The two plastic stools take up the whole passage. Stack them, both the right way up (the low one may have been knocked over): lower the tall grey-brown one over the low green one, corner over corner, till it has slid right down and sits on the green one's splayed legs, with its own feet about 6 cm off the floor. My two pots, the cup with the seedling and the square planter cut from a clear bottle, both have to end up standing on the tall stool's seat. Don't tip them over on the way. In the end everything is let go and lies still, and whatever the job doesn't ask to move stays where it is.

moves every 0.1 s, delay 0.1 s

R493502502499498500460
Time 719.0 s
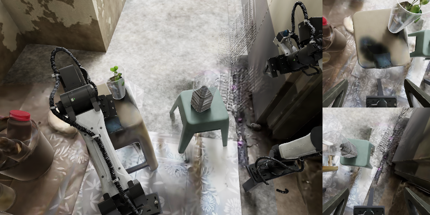C557 R608656390488588546596499527094 L442655344488588546596499527094

R487504504497496500460
R473508508494493500466
R463510512492491500485
R450511514491491499492
R444512513491491499500
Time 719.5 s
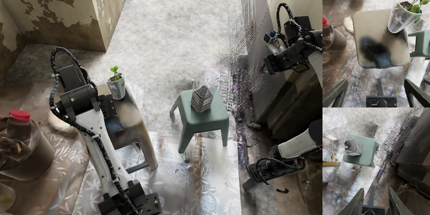C557 R598660394484591539593501537042 L442655344488588546596499527094

R441515512491494497500
R441517512491497496500
R442517511493500495500
R442517511495501495500
R443517510497501496500
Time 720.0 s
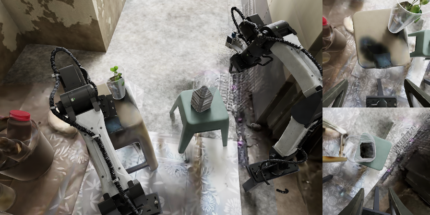C557 R570668401482595527587502550041 L442655344488588546596499527094

R443517511498502496500
R446518510499502497500
R448519510499502497500
R464522507499503497500
R476523506499503497500
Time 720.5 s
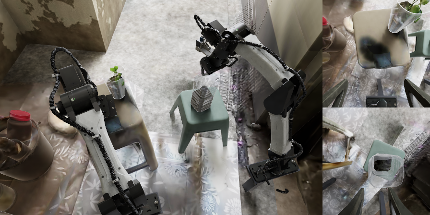C557 R545677406483596524584502554041 L442655344488588546596499527094

R492522504499504497500
R496520506501503498500
R498517504501503498500
R499508503
R498499503503502500500
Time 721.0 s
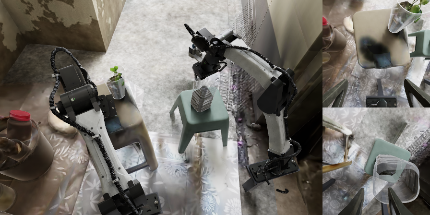C557 R541685407486597521585501552041 L442655344488588546596499527094

R499497502
R500497501
R500498500
R500498499
R500498499
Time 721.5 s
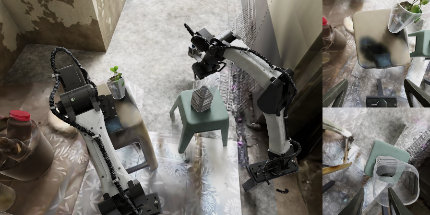C557 R541685407486596523586500552041 L442655344488588546596499527094

R501498500
R501498500
R501498500
R501498500
R501498500
R501498500
R501498500
R501498500
R501498500
R501498500
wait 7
R499503499
R499508500
R498515500
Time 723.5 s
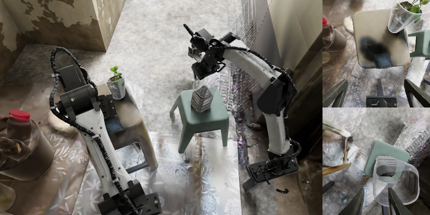C557 R541686407487596523586499551041 L442655344488588546596499527094

R497519503
R495520505
R494520506502500503500
R494519507503500503500
R494518507503500504500
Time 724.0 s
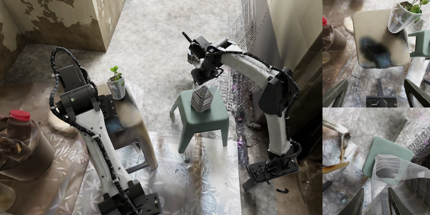C557 R541695406489597521586499551041 L442655344488588546596499527094

R493514507503500504500
R493511506503500503500
R493504505503500503500
R495501504502500503500
R497500503
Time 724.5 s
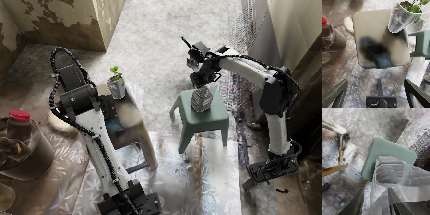C557 R540701407488597523586499551041 L442655344488588546596499527094

R498500502
R498500501
R498499500
R498499500
R498499500
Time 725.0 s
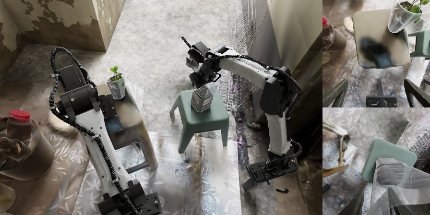C557 R540701408487596524586499551041 L442655344488588546596499527094

hold
hold
R499501499499500500460
R500501499499500500460
R500501500500500500483
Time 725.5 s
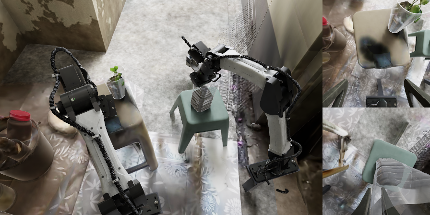C557 R540700408486596524586500551010 L442655344488588546596499527094

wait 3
R501494500
R501487500
R501475500
R500463500
R499460503
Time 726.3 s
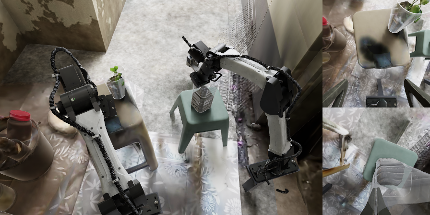C557 R540698407486597522586501551002 L442655344488588546596499527094

R497465507
R499482506
R501496503
R501502502499500497499
R500501504
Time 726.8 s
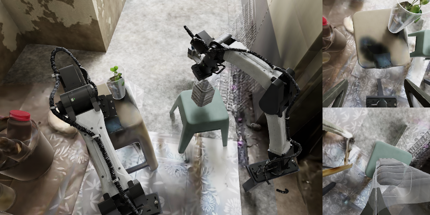C557 R540688407485596523586501551002 L442655344488588546596499527094

R498498506
R496496508
R496496507
R498496506
R500498504
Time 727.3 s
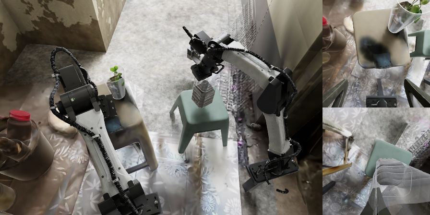C557 R539688407486596522586501551002 L442655344488588546596499527094

R500499503
R500499503
R501500502
R501500502
R502500502
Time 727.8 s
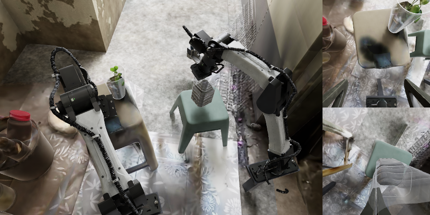C557 R539688408485596523586501551002 L442655344488588546596499527094

hold
hold
hold
hold
hold
hold
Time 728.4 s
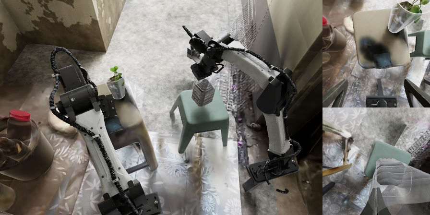C557 R539688408486596524586500551002 L442655344488588546596499527094

hold
R501499493500501500499
R502498486500503500499
R506495473500506500499
R509489460500509501499
R511477443502512503499
R512467434504515506499
R513469429505517506499
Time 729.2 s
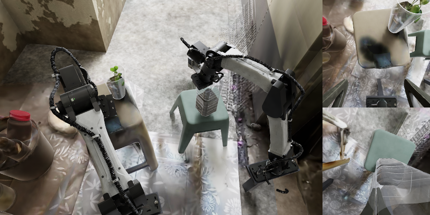C557 R542692396493598520588497548002 L442655344488588546596499527094

R514478429504518505499
R514493437502517504499
R513504445501516502499
R510513457501514502499
R507517465502511502499
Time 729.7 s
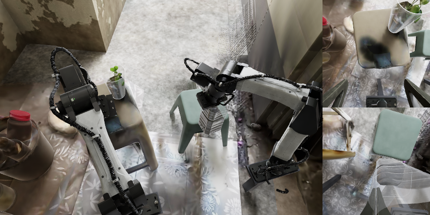C557 R543688369492597524592498538002 L442655344488588546596499527094

R503526470503509503499
R500534471503507503499
R500546471503508503499
R500554471502509503499
R501559473502513503499
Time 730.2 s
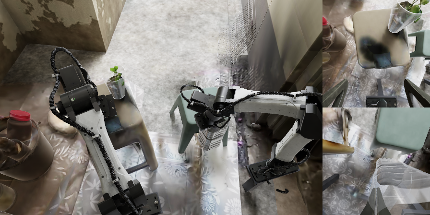C557 R542704355494597525594497535002 L442655344488588546596499527094

R501561476503516504499
R503567479503519503499
R505574481502522501499
R508577482501523500499
R511576482501524500499
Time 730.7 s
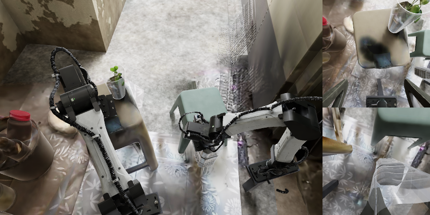C557 R541730345495596527598499522002 L442655344488588546596499527094

R512570484502522500499
R513565485502520500499
R514553491502515500499
R516544496501512499499
R518531499501508497499
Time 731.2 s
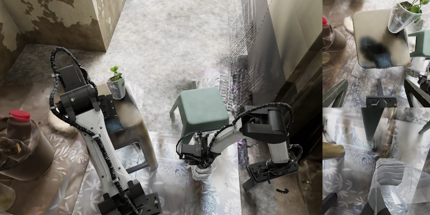C557 R539755338497596528600502503002 L442655344488588546596499527094

R521524500501506495499
R523516500501505494499
R525511499501504493499
R527508499501504492499
R528508499500503492499
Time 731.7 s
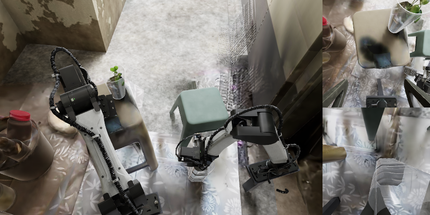C557 R537760339494596529600507500002 L442655344488588546596499527094

R529508498500503491499
R529508498500503491499
R528507498500503491499
R523506498500502492499
R517504498500501494499
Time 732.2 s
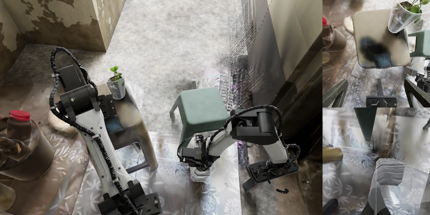C557 R541762339497596529600504498002 L442655344488588546596499527094

R510502499500500496499
R505500499
R502500499
hold
hold
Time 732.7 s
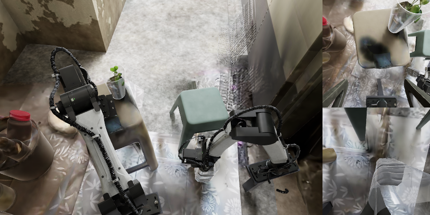C557 R544762338501596529600500497002 L442655344488588546596499527094

hold
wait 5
R500505500 L504498507501503500460
R500509500 L508496515501506500460
R499512500 L516490531503513501460
R496511501 L523484545505518502477
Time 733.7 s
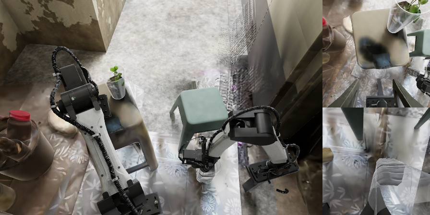C557 R546764338504596529600497497002 L443655346489588546597499524050

R492508501500500503499 L528473556509520503487
R489505501500500505499 L530465562513520504500
R488502501500500505539 L531468568512521505500
R489501501500500505539 L532475570511521505500
R488493499500500505524 L529493565505521506500
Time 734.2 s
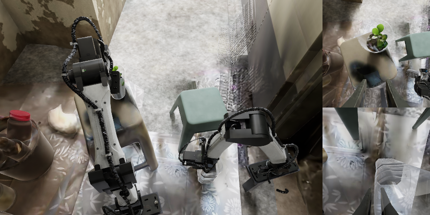C557 R547767339506595530600495497027 L454646368497583555600503500033

R488487497499500505500 L526508558500521506500
R488477496498500505500 L520512542498518506500
R487467495498500506500 L516512528497515505500
R485461494498500507500 L512508510497510503500
R487460493498500506500 L509502501498507501500
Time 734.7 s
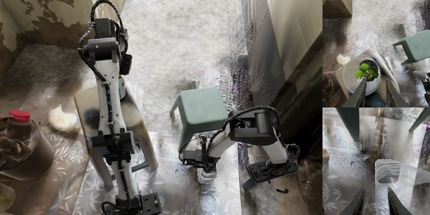C557 R547761339506595531600495498039 L461648389503583556597510480033

R496459497497500504500 L507501497498505500500
R502457502496501503500 L506501498499504500500
R515474517495500502500 L506502499499503500500
R529494530494498501500 L507503499498503499500
R541508537494498500500 L506503499498503499500
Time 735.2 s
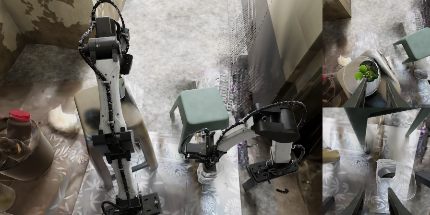C557 R549748341504595531600496497039 L461648389503583556597512477033

R537510536495497504500 L505502500
R518504533497495511500 L504502501
R506502534499495515500 L503501501
R497502528500495515500 L502500500
R492502521500494514500
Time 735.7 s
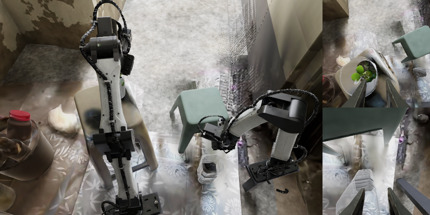C557 R572751356514595528599487492039 L463649389505584554596511475033

R483500512500494514500
R478498507500494513500
R476497504500496513500
R477496503499497513500
R479497502499498512500
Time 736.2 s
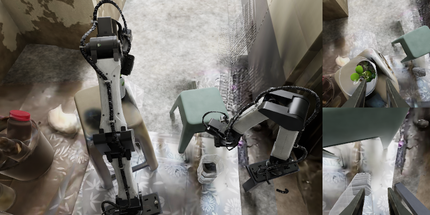C557 R574753359512595529599489496039 L463649388506584554596510474033

R479497502499498512500
R482497502499499511500
R486498501499499508500
R491499501499499505500
R495500500
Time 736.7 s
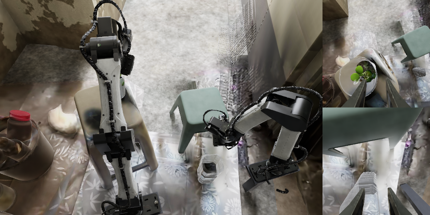C557 R570752360503596529600497498039 L463649388506584554596510474033

hold
hold
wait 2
L499505502
L499511505
L499519507
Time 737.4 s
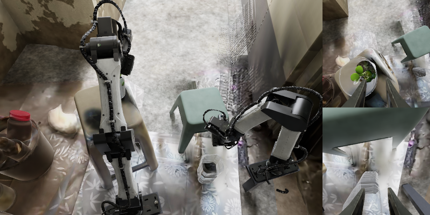C557 R569752360501596528600499498039 L463650389506584554596510474033

L499520508503499501500
L499512508507499501500
L498503508511499501500
L498495509512499502500
L498495509511499502500
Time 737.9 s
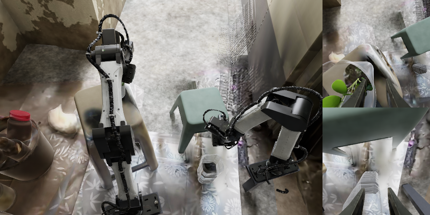C557 R569752360501596528600499498039 L463665390506588547596507474033

L498491507510499502500
L499488504508499501500
L499484502508499501500
L499483500507499501500
L499484499507499501500
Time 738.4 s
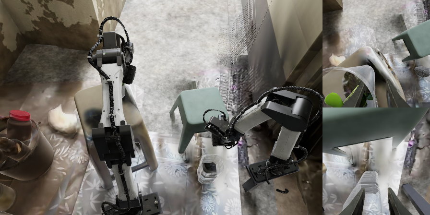C557 R569752360501596528600499498039 L462667392506587550596508474033

L499484499507499501500
L499487498506500501500
L499492500504500501500
hold
L499504501
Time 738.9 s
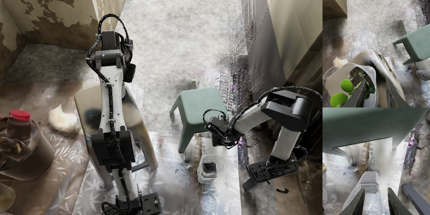C557 R569752360501596528600499498040 L462662392505583556596511475033

L499505500
L499504500
L499502500
L499502500
L499502500
L499502500
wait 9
L500501500499499500494
L500501500499499500494
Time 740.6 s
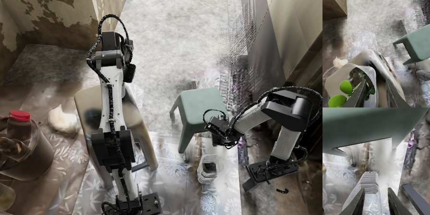C557 R569752360502596528600499498040 L462662392505583556596511474031

L500501500499499500488
L500501500499500500488
L500501500499500500488
L500501500499500500490
L500501500499500500492
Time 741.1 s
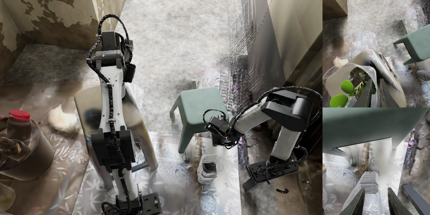C557 R569752360502596528600499498040 L462662392505583556596511475011

L501501500499500499495
L501501500499500499495
L501501500499500499495
L501501500500500499495
L501495500500500499504
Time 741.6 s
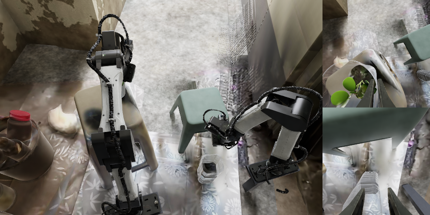C557 R569752360502596528600499498040 L462662392504583555596512475007

L501489500
L501480500
L501471498
L501465497
L501462497504500500500
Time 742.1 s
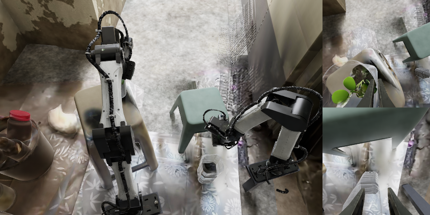C557 R569752360502596528600499498040 L462660393505586552596510475007

L501467497505500500500
L501474496504500500500
L501484496
L501486498503500500500
L501487500504500500500
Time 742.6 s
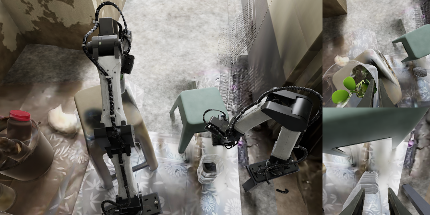C557 R569752360502596528600499498040 L462654392505586551596509475007

L501485501506500500500
L501484502507501501500
L501483502507501501500
L500483502507501501500
L500483502507501501500
L500484502507500501500
L500484502507500500500
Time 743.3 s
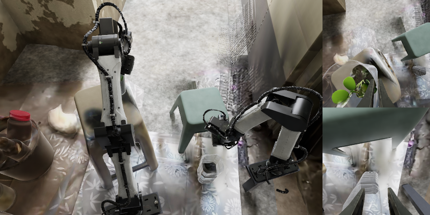C557 R569752360502596528600499498040 L462654392505587550596509475007

L501485501506500500500
L501489499504500500500
L501494499
hold
hold
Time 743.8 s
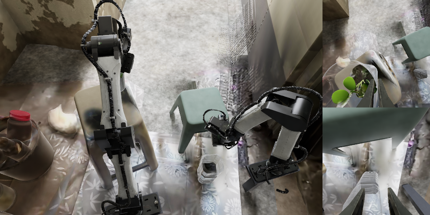C557 R569752360502596528600499498040 L462650392505584554596511475007

hold
L507499498
L513499495
L526497488500501500500
L536497482
L548499475498501501500
L553501472
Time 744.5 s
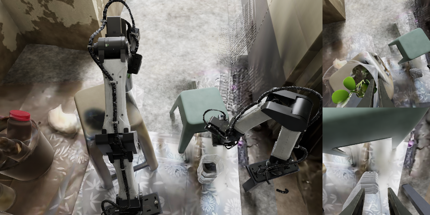C557 R569752360502596528600499498040 L472647388509582556595509471007

L556507470497497502500
L556512469497495503500
L552519471498492503500
L548524473498489504500
L539530478499486504500
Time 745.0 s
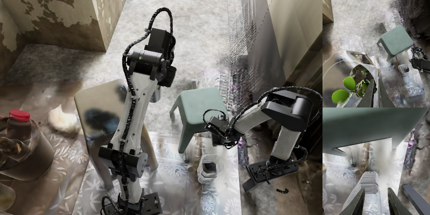C557 R569752360502596528600499498040 L501647372514583554593507464007

L532534483500485505500
L522541487500483505500
L517545489501482505500
L511553490502481505500
L508559489503481505500
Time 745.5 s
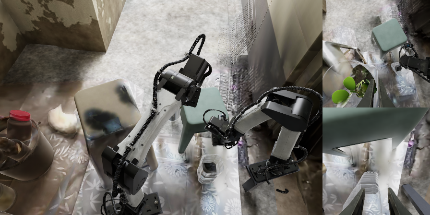C557 R569752360501596528600499498040 L518661361510585552596506472007

L502564487503481505500
L499566487504481505500
L494568486505482505500
L490569485506483505500
L485571484506484505500
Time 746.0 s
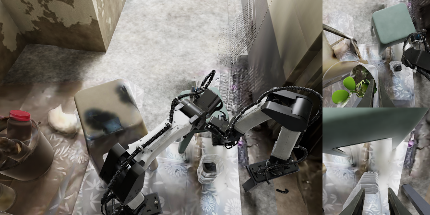C557 R569752360501596528600499498040 L523687352501586551599507486007

L482571483506484506500
L479570482506485506500
L477570482506486506500
L473573481505487507500
L470577480505488508500
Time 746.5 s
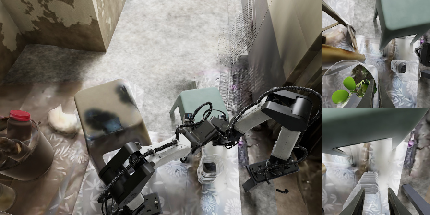C557 R569752360501596528600499498040 L521714342497586551600504498007

L468580479504488509500
L466579478504489510500
L466574479504489509500
L466570480505490509500
L465566480505490509500
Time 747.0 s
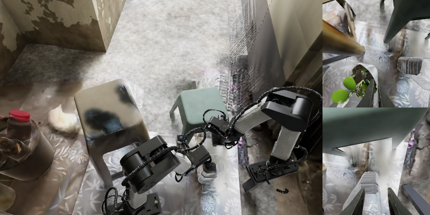C557 R569752360501596528600499498040 L516743333492586550600505508007

L464564480505491509500
L462560481505491510500
L460556481505492510500
L461547486505493511500
L463540490505495512500
